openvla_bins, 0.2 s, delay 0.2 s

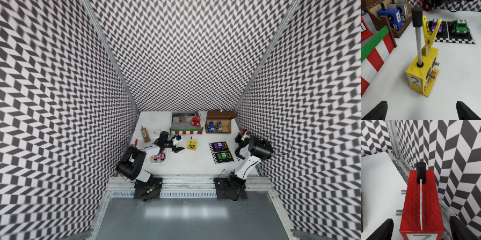R 588 153 949, 48 -48 73, 87 38 -32, 64. L 13 202 854, 89 8 45, 23 76 -60, 80. Camera 896, -1 -63 -77

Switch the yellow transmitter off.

119 134 114 127 125 124 154 130 125 135 127 136 140 160
